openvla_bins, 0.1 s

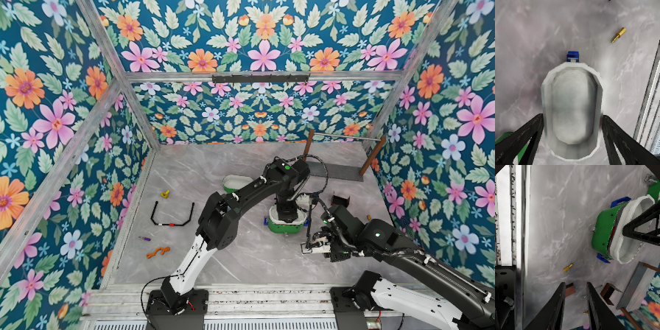R 247 264 744, -23 38 90, -18 -92 34, 30. L 155 180 851, 22 67 71, -2 73 -69, 77. Camera 888, -1 -63 -78

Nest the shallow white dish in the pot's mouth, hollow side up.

128 128 128 128 128 128 81 127 130 129 127 128 128 99
